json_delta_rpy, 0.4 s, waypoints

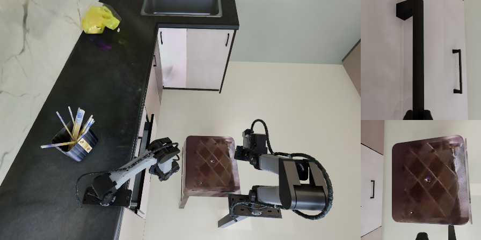R 253 -273 -5, 52 21 -83, 0 -97 -24, 0. L 272 198 -351, 51 53 -68, 0 -79 -61, 11. Camera -158 -16 907, 54 4 -84, 6 -100 -1

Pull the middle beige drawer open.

{"right": {"position": {"x": -0.5, "y": 0.1, "z": -0.3}, "rotation": {"roll": 0.2, "pitch": 0.2, "yaw": -0.1}}, "left": {"position": {"x": -0.5, "y": -87.3, "z": 0.6}, "rotation": {"roll": -2.7, "pitch": 1.4, "yaw": -0.2}, "grip": 0.00}}
